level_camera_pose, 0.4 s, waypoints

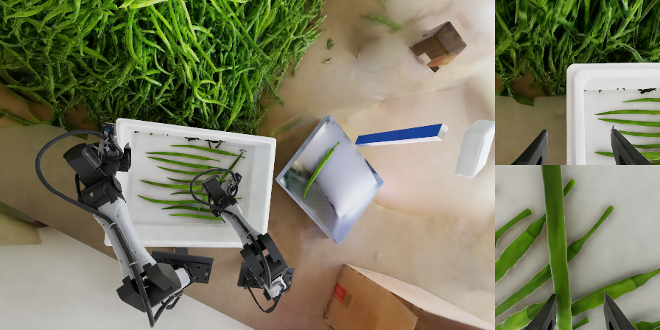R 186 1125 -156, 12 99 10, 75 -2 -66, 43. L -170 904 29, 7 83 56, 99 -1 -11, 59. Camera 1189, 27 96 -4, 96 -27 0
R546781211512599510575498434043 L458726257507583556599499489059

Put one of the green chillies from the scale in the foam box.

R552761213512599511575499434044 L458726257507583556599499489058
